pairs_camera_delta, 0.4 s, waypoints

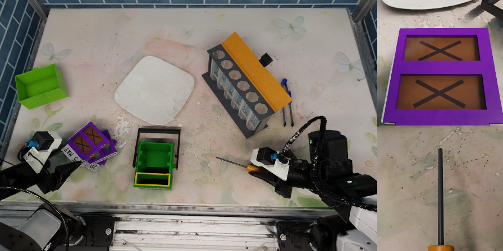R 172 114 650, -73 1 69, 33 -87 36, 16. L -308 79 647, 56 -31 77, 73 63 -27, 60. Camera 709, -3 -38 -93

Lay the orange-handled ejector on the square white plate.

R: position x=-70 y=-45 z=-40 rotation rx=-16.5 ry=+8.0 rz=+18.7 grip=-16 | L: position x=+57 y=-68 z=+15 rotation rx=-9.9 ry=+22.8 rz=+2.8 grip=-41
